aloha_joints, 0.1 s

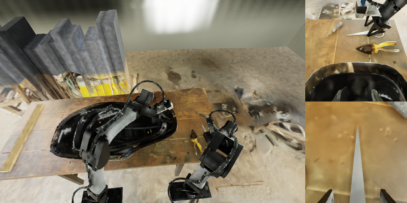R joints -45 95 46 -17 -26 -49, 293 -420 28, 57 4 -82, 15 -99 5, 58. L joints -36 112 96 -35 41 40, 342 -149 202, 2 -81 -58, -100 -1 -2, 35. Camera -106 -53 892, 63 -3 -77, -8 -100 -3
[-0.624, 1.949, 1.683, -0.612, 0.707, 0.690, 0.38, -0.786, 1.666, 0.804, -0.290, -0.446, -0.861, 0.62]

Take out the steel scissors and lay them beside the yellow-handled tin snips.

[-0.648, 2.026, 1.684, -0.636, 0.599, 0.700, 0.00, -0.786, 1.690, 0.779, -0.298, -0.487, -0.864, 0.62]
